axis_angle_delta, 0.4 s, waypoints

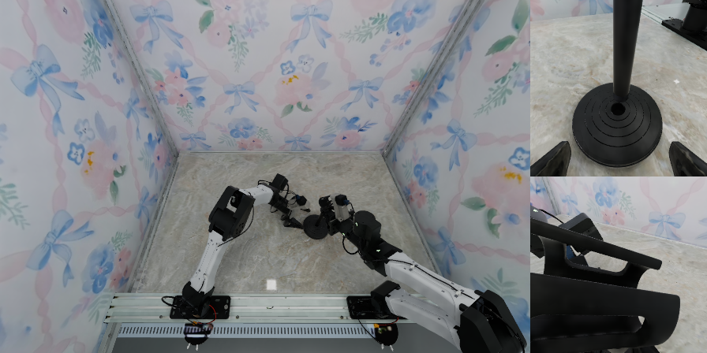R 295 -141 166, 83 46 -31, 48 -87 -1, 23. L 324 -84 42, -37 -85 -39, -92 39 2, 85. Camera -127 84 883, 63 0 -78, 0 -100 0

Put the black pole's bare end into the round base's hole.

right position: 0.5 0.3 1.2; rotation: 0.43 -0.90 0.01 3.7; gripper: 0.0
left position: 0.0 0.0 0.0; gripper: 8.5
